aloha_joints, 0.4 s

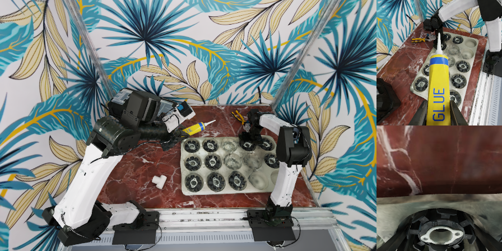R joints 1 119 87 -58 0 1, 388 -295 24, -1 0 -100, 1 -100 0, 82. L joints -36 72 108 -74 21 21, 196 86 419, 37 -72 -59, -91 -41 -7, 28. Camera -123 87 862, 62 -2 -79, -2 -100 2
[-0.635, 1.251, 1.879, -1.291, 0.366, 0.374, 0.30, 0.026, 2.081, 1.520, -1.005, 0.007, 0.013, 0.89]

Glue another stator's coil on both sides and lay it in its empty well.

[-0.635, 1.251, 1.879, -1.291, 0.366, 0.374, 0.27, 0.033, 1.992, 1.668, -1.203, -0.004, 0.034, 0.72]
